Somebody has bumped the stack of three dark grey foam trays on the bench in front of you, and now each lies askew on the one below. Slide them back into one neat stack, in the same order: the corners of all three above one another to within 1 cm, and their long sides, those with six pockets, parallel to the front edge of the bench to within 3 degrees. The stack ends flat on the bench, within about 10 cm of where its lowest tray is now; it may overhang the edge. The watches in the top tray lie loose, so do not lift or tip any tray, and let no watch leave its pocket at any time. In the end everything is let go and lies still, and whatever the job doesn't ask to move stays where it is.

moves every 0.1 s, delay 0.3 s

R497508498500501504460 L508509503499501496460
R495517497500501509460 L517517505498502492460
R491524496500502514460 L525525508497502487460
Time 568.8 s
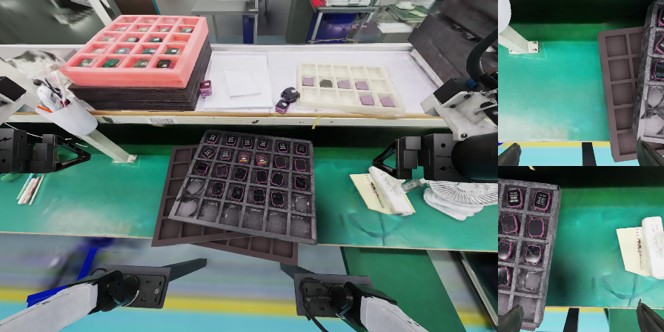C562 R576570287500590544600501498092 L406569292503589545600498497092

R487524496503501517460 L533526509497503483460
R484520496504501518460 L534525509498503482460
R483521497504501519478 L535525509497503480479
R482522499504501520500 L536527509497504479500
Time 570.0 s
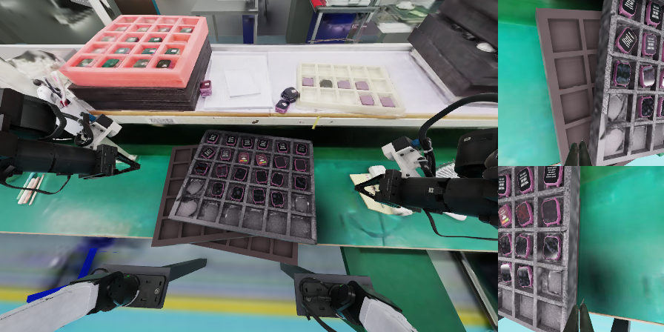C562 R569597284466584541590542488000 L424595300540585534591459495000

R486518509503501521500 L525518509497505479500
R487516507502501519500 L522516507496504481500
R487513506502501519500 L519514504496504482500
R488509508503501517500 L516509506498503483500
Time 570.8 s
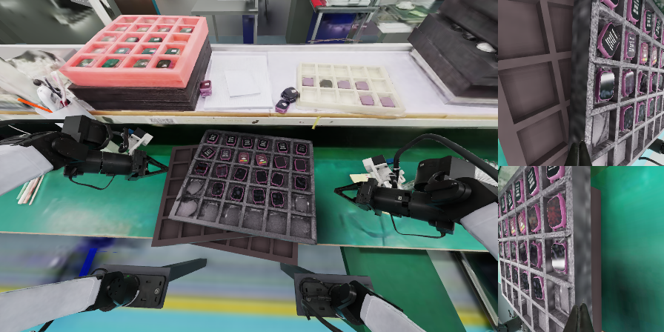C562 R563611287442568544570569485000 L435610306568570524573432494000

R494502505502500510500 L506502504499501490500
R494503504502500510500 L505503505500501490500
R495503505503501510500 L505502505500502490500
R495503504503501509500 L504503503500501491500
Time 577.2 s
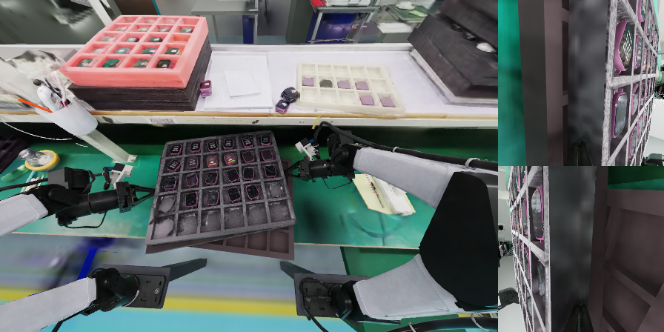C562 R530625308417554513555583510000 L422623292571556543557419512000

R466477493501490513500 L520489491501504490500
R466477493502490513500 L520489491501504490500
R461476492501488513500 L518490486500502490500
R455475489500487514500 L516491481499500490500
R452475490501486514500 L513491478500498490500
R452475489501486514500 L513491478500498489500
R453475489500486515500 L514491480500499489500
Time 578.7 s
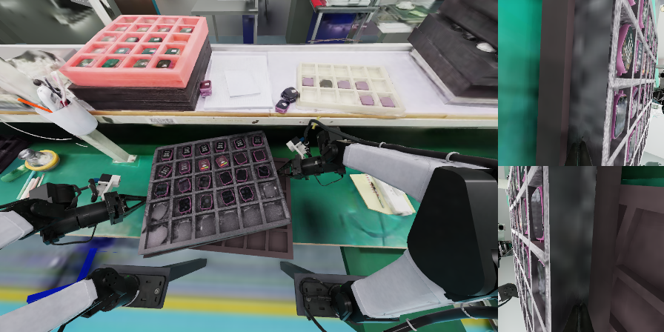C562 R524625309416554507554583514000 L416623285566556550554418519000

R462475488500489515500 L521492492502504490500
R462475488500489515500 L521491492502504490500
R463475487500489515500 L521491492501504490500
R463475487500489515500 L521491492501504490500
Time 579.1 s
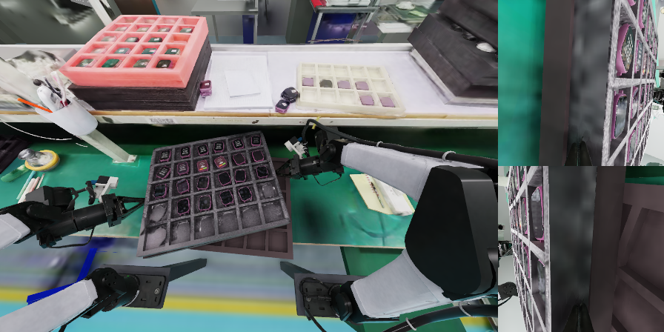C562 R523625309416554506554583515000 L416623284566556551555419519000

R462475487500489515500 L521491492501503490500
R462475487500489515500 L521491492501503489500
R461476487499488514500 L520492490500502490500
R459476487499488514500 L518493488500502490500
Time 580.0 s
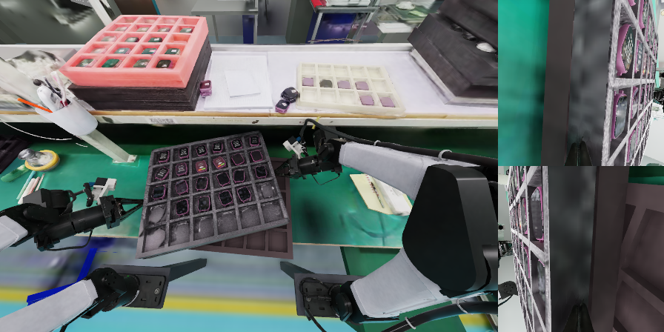C562 R521625309416554504554583515000 L415623283565556552554418520000

R463477486500489514500 L520494492500503491500
R463477487500489514500 L520495492500503491500
R463477487500489514500 L520495492500503491500
R463477487500489514500 L520494492500503491500
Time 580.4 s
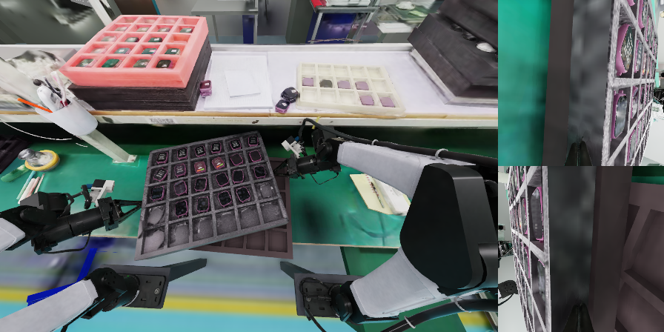C562 R521625309416554504554583515000 L414623282564556553554418520000

R463477487500489514500 L520495492500503491500
R463477487500489514500 L520495492500503491500
R473480491501492510500 L514496493500503494500
R483484496502494507500 L508498495500502497500
R492488500503497503500 L502500496499501500500
R501492506504499500500 L497502498498500503500
R506494507503499499500 L493501498
R511497509502500499500 L488500498497500501500
R510507506502500498500 L486508512499501502500
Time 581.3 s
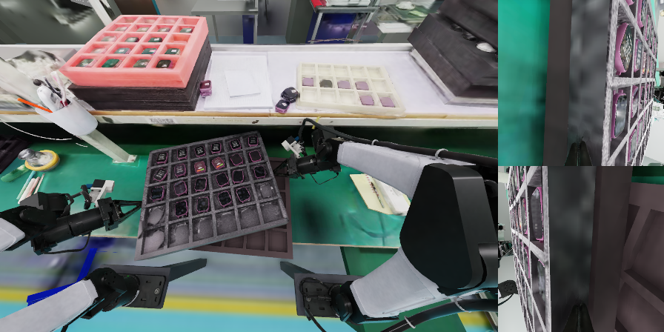C562 R521625309416554504554583515000 L414623282564556553555419519000

R509519502502501498500 L487516527502502505500
R505522497501501498500 L492517527501502504500
R499522492500501497500 L499517528
R495518493501501497500 L501516529497500500500
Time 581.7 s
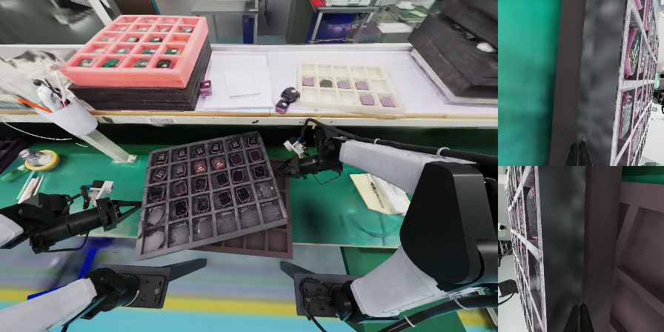C562 R523626309416554504554583515000 L411625283565556552554418520000

R494513495501501497500 L502514527496499500500
R489506496499499498500 L509507513495500498500
R485500498499497500500 L514500503496501497500
R485498501500496500500 L514498500497501498500
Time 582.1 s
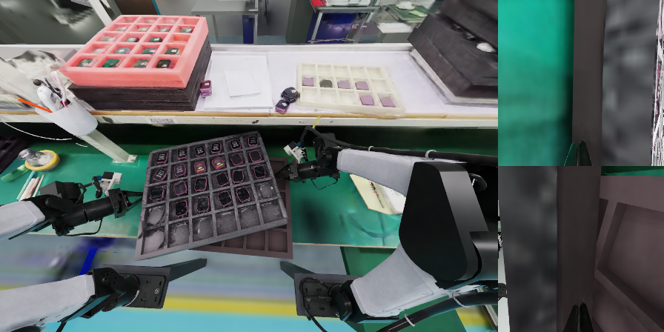C562 R523632308416554507555582516000 L410631293564556553557419516000

R484496500500496502500 L513496499499501497500
R482494499501495503500 L516495497499502496500
R480492497501494504500 L518494496500504495500
R478491496501493505500 L520493495500505494500
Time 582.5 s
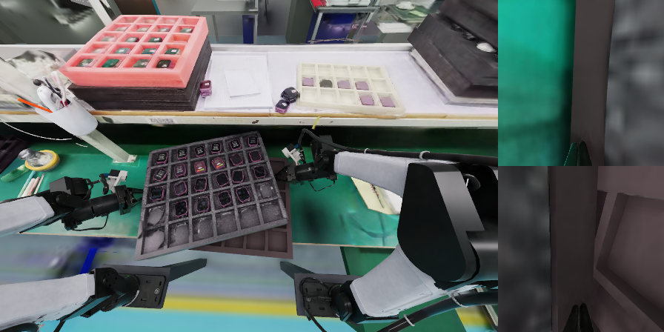C562 R522634307417555506555582515000 L412633295565556551555418518000

R475490495501493506500 L522492495501505493500
R473488494501492507500 L524491495501506492500
R472487493500492508500 L526490494501506491500
R472487493500492508500 L526490494501506491500
R472487493500492508500 L526490495501506491500
R472487493500492508500 L526490494501506491500
R472488493500492508500 L526490494501506491500
R472487493501492508500 L526490494501506491500
R472487493500492508500 L525490494501506491500
R472487493500492508500 L526490494501506491500
R472487493501492508500 L525490495501506491500
R478484483500493509500 L536484499503511486500
R484480472499495511500 L547478502504515481500
R492481465499498510500 L553478507503519482500
R498482460499500510500 L558479508503520482500
R497482460499500510500 L559479508502520482500
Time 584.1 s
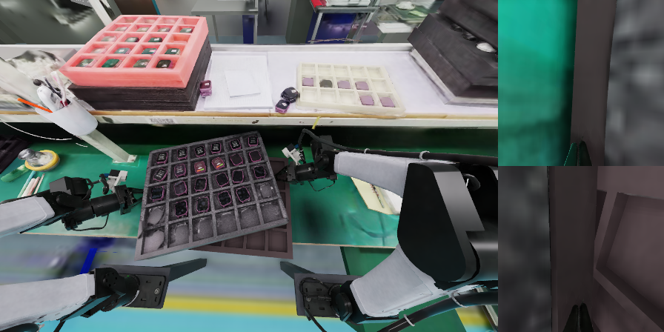C562 R522633307416554507555582515000 L412633295566556551555418518000

R496482461500500510500 L559479507502520482500
R495482462500500510500 L560479506501520481500
R494482464500500511500 L559479504500519481500
R489483472500498511500 L554479499499517481500
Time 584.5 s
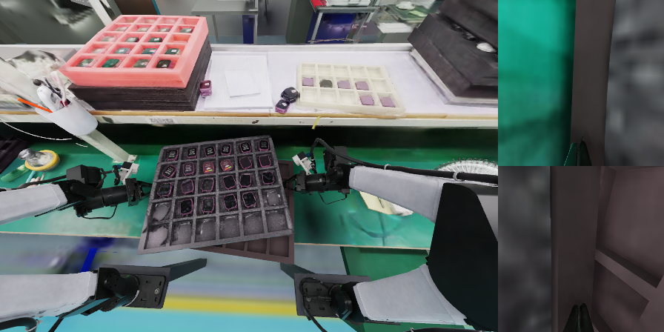C562 R530633299418555515557582510000 L419633300572556542557418511000

R487482475501497511500 L552479496499516482500
R486482477501497511500 L552479495499515482500
R486482478501497512500 L552479494499515482500
R485482480502496512500 L551479493498514482500
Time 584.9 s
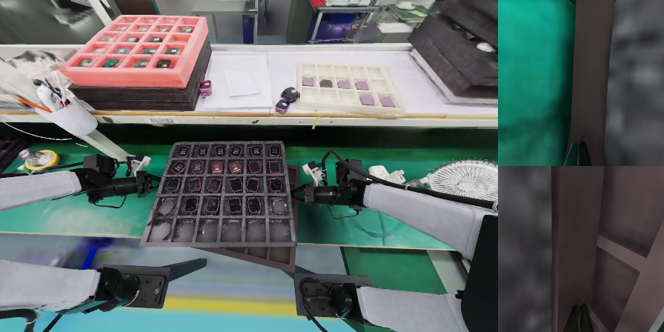C562 R535633291420556521558581505000 L425633305576555535557418505000

R483482483502495512500 L548479491498513482500
R483482483502495511500 L548479490497513482500
R483482483502495511500 L548480489497513482500
R483483483502496511500 L549479489497514482500
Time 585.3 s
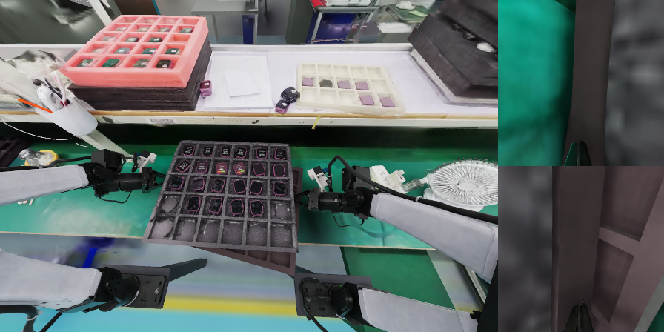C562 R537633287421556525558581503000 L428633308578555531558418501000

R483482484503496512500 L549479488497513482500
R482482487502495512500 L547479487498512482500
R480483489502494512500 L545479486498512482500
R480482491502493512500 L543479485497511482500
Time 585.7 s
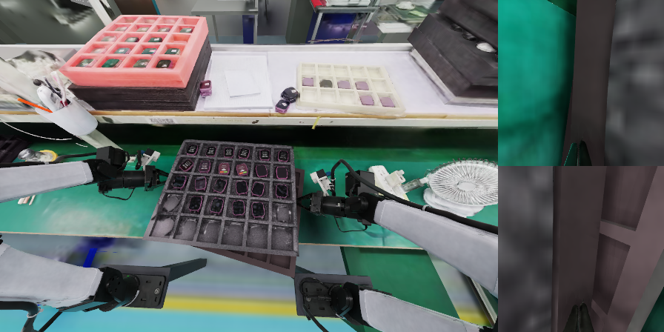C562 R539633284422556528558581501000 L431633309579555527558418500000

R480483490502493512500 L543479485497511482500
R480482491502493511500 L543479485498511482500
R480482491502493511500 L543479485498511482500
R480483491502493511500 L543479485498511482500
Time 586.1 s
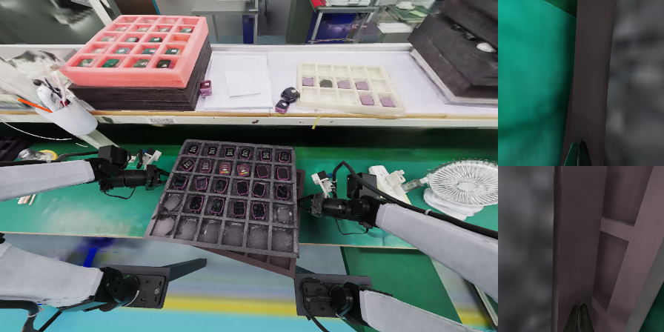C562 R539633284422556528558581501000 L431633309579555527558418500000

R480482492502493511500 L543479485498511482500
R475482484501492513500 L540483491498511484500
R470481476501490514500 L537487497498511487500
R468481469501490514500 L539487502498514487500
R468481467501490514500 L541487503499517487500
R471481472501490514500 L541487500500516487500
R473481476501492513500 L542487498501516487500
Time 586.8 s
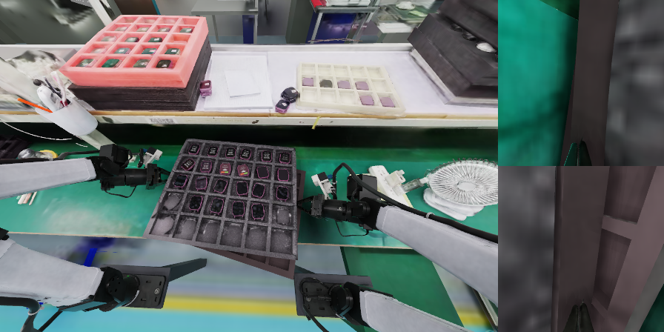C562 R538633281421555528558581501000 L431633311579555525557418501000

R474480479502493513500 L543488496500515488500
R474481478502494512500 L543488496500515488500
R475480482503494512500 L543489494499515488500
R476480483502494512500 L543489493498514488500
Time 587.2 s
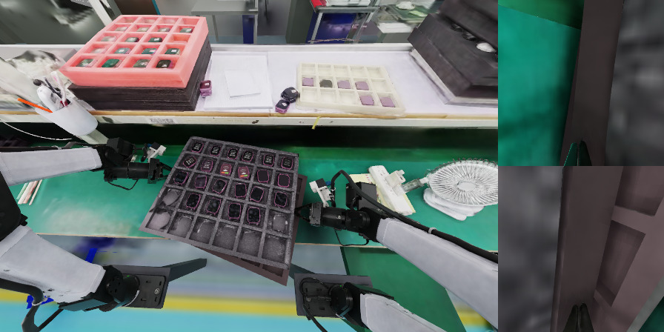C562 R536633276421555527557582501000 L432633315581555519557418497000

R477480484502494512500 L543489493498513488500
R477480484502495512500 L543490492498513488500
R478480487503494512500 L542490491498512489500
R479480490502493512500 L541490489498510489500
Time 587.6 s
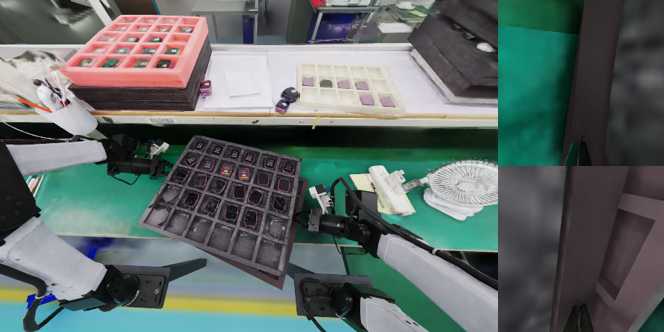C562 R534633271421555528557582500000 L433633317582555514556418493000

R481480493503492512500 L541490487497509489500
R481480493504492512500 L541490487497509489500
R481480493504491511500 L541490487497509489500
R481480493504491511500 L540490487497509489500
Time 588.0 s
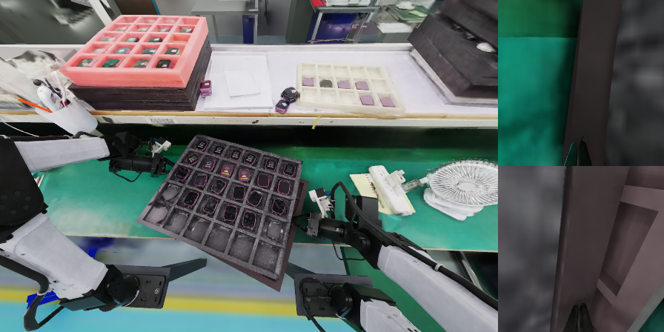C562 R533633270422555530557582498000 L433633318583555512556418491000

R481480493504491511500 L541490487497509489500
R481480493504491511500 L541490487496509488500
R481480493504491511500 L540490487496509488500
R481480493504491511500 L540490487496509489500
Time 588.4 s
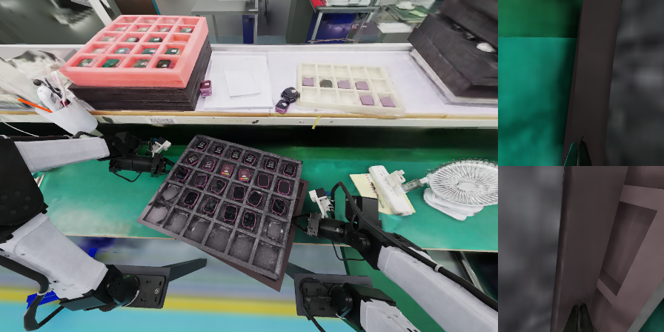C562 R533633270422555530557582497000 L433633318583555512556418491000

R481480493504491511500 L541490487497508489500
R481480493504491511500 L541490487497508489500
R481480493504491511500 L541490486496508489500
R478481485503492512500 L542492482494510489500
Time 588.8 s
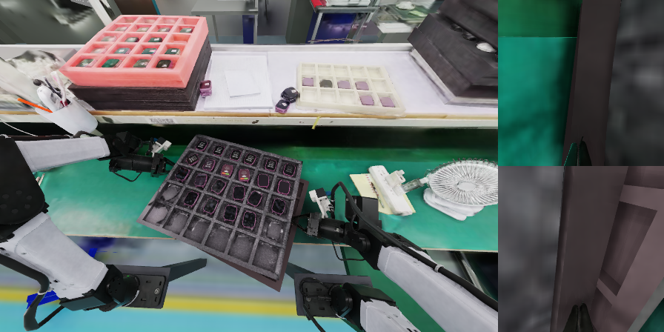C562 R533633270422555530557582497000 L433633318583555512556418490000

R476481476503494512500 L544494479492512489500
R475481470502495512500 L545494479492513490500
R476481471501495512500 L546495479493514490500
R477481476500495511500 L545495480494514490500
R478482478500495511500 L545496480494513490500
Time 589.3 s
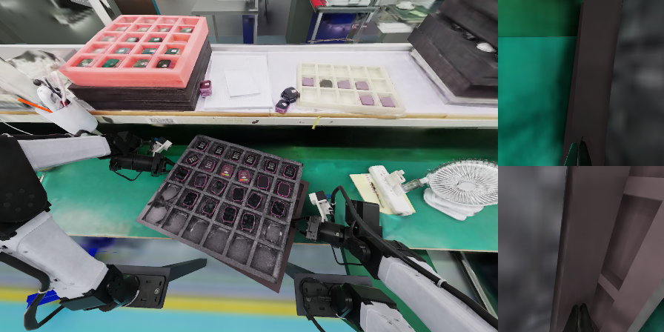C562 R532633267422554532557582498000 L434633318583555510556418490000

R480482482500494511500 L544496480494512490500
R481481483500494511500 L544496479493511490500
R481481484501493510500 L544496479492511491500
R482482487502493510500 L543496479492510491500
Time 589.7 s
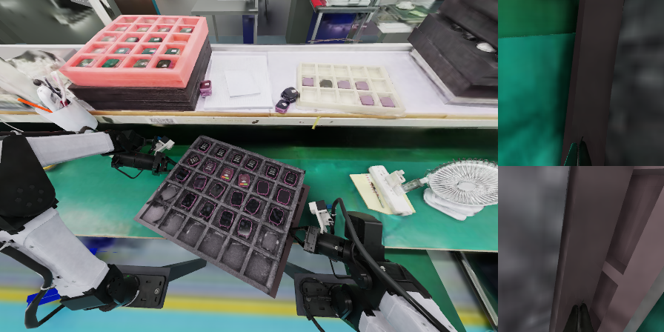C562 R530633261424554536556582495000 L435633318583556505556418487000

R483482490502492510500 L542496479492509491500
R484482491502491510500 L542496478492509490500
R484482491503490510500 L542496478492509490500
R484481491503490510500 L542496478492508491500
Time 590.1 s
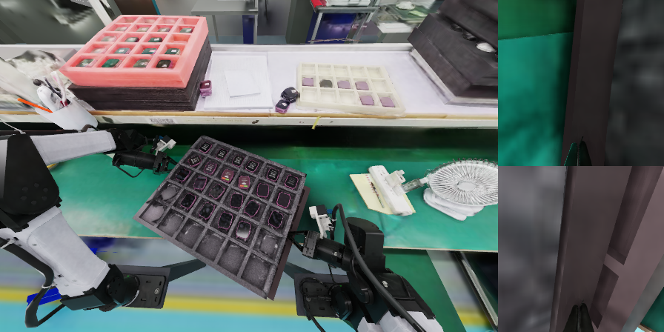C562 R529633259425554538556583492000 L435633318583556503556418485000

R484482491503490510500 L542496478491508491500
R484482491503490510500 L542496478491508490500
R484482491503490509500 L542496478491508491500
R489485494503492507500 L531496484494506493500
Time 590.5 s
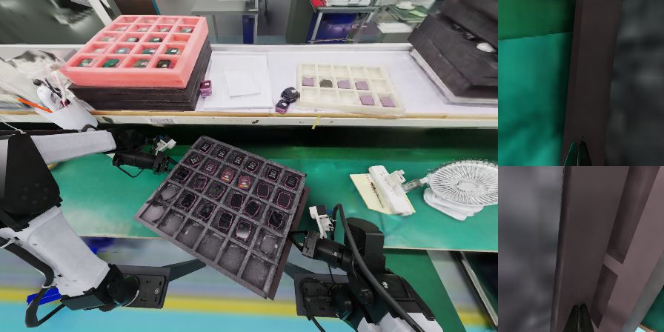C562 R529633259425554538555583491000 L435633318583556503555418484000

R494488496502494504500 L521496490496504496500
R498491499502497502500 L511496495499503499500
R503493503503499499500 L501496500501501501500
R518493510504502497500 L502496500
R532492515504504497500 L502496499
R533489517507502496500 L503496499
R531486524513499494500 L503496499
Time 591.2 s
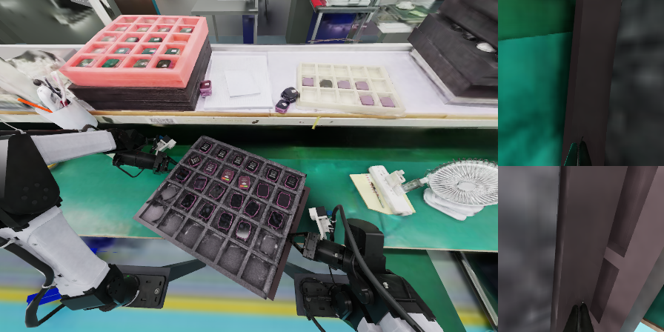C562 R531634258425554537554583487000 L435633318583556503555418484000

R531488529515499493500 L503496499
R528499528513498493500 L503496499
R523509524510496494500 L503496499
R511517519507494496500 L502496499
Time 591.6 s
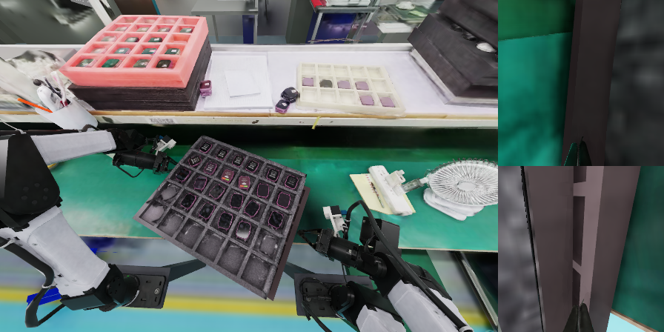C562 R540633261428556541553583480000 L435633318583556503555418484000

R503518517505494496500 L502496500
R498514513503496497500 L502497500
R495505512501495498500 L502497500
R494500511500496499500 L502497500
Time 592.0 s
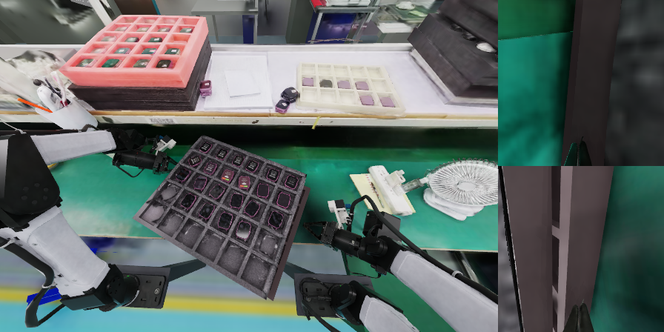C562 R546639268429556543555582484000 L435633318583556503555418484000

R497497512501496498500 L502497500
R499493513503497499500 L506496499501501500500
R500492511503498500500 L508495497500502498500
R499491511504498500500 L511494496499502497500
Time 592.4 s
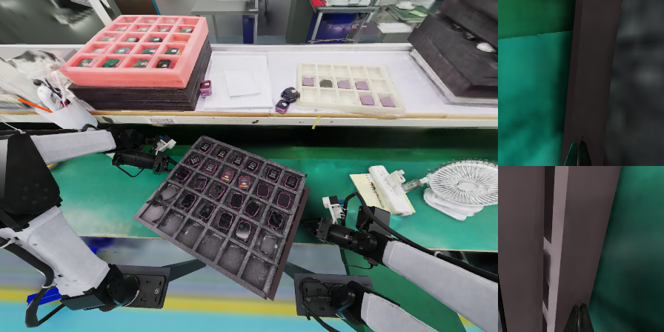C562 R544642270427555540556582489000 L435633318583556502556419484000

R498489511504497501500 L513493495499502495500
R497488511505497502500 L515493495499501494500
R496487511506496503500 L517492494499502493500
R495487511506497503500 L516492494499501493500
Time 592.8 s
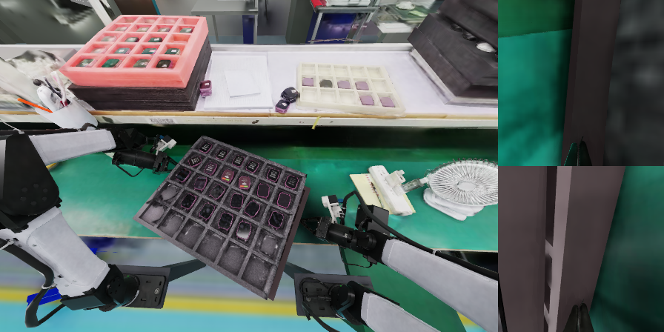C562 R544642270427555540556582488000 L436632318582558501557420483000

R496487511506497503500 L514493495499501493500
R496487510505497503500 L513493495498500493500
R496487510506496503500 L512494495498500493500
R496487510506497502500 L512494495498500493500
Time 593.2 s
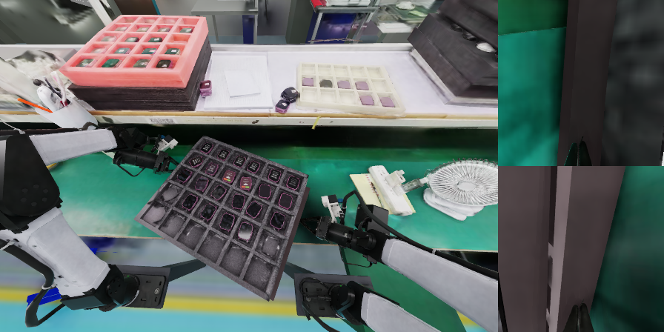C562 R544641270427555540556582488000 L437632317582558500557420482000

R496487510506497502500 L512494495498500493500
R496487510505497502500 L510494496498500494500
R497488510505497503500 L507495497499499495500
R497488510506497502500 L505497498499499496500
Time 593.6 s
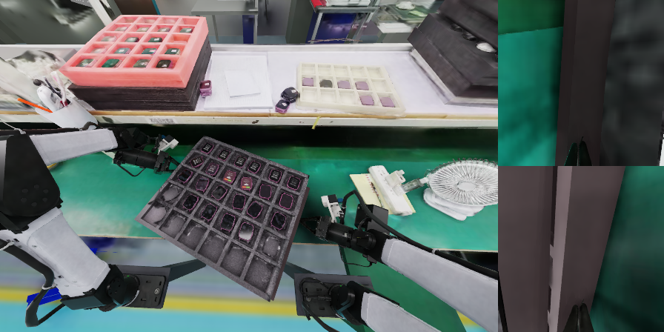C562 R543641271427555540556582488000 L438632317582557500556419482000

R498488510506497502500 L504497498499499496500
R498489508505498502500 L503497499499499497500
R498491506504498502500 L503497499499499497500
R499495503
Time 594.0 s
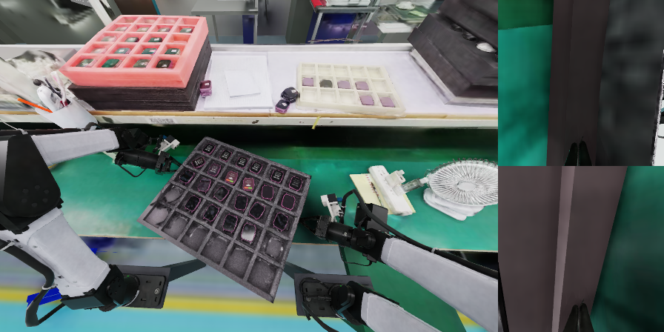C562 R543641271426555540555583490000 L439631316583555499554418482000

R502501501 L499502499
R503504499500501497500 L499502499
R503504499499501497500 L499502499
R503504499499501497500 L499502499
